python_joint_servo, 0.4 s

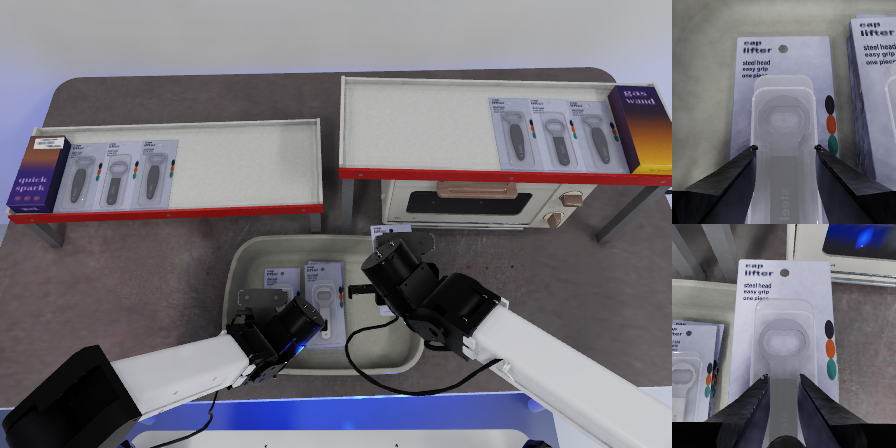R joints 45 80 64 -42 25 35, 298 -111 164, 60 3 -80, 5 -100 0, 18. L joints -50 98 44 -10 -28 -44, 284 92 18, 61 2 -79, 1 -100 -1, 36. Camera 1 -6 873, 48 -1 -88, -1 -100 0
right.servo_j([0.787, 1.400, 1.112, -0.730, 0.429, 0.606])
right.gripper.move(0.018)
left.servo_j([-0.866, 1.713, 0.770, -0.179, -0.490, -0.763])
left.gripper.move(0.036)

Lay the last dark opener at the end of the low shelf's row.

right.servo_j([0.739, 1.373, 1.233, -0.869, 0.404, 0.553])
right.gripper.move(0.000)
left.servo_j([-0.865, 1.725, 0.767, -0.172, -0.491, -0.769])
left.gripper.move(0.000)
